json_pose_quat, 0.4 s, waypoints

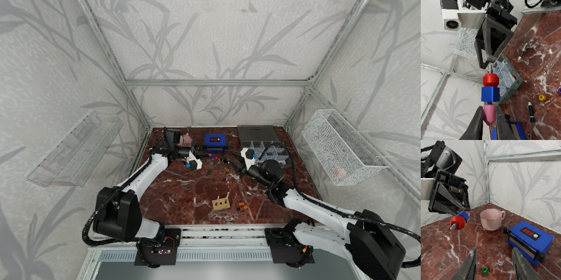R 293 -44 251, 64 77 -2, 76 -64 -2, 37. L 309 67 256, 2 -98 -21, -46 18 -87, 13. Camera -45 55 798, 63 1 -77, 0 -100 -1
{"right": {"position": [0.293, -0.044, 0.251], "rotation": [0.302, -0.650, -0.295, -0.632], "gripper": 0.037}, "left": {"position": [0.309, 0.067, 0.256], "rotation": [0.141, 0.189, -0.754, 0.613], "gripper": 0.013}}

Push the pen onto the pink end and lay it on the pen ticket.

{"right": {"position": [0.395, -0.047, 0.137], "rotation": [0.244, -0.751, -0.447, -0.421], "gripper": 0.038}, "left": {"gripper": 0.000}}
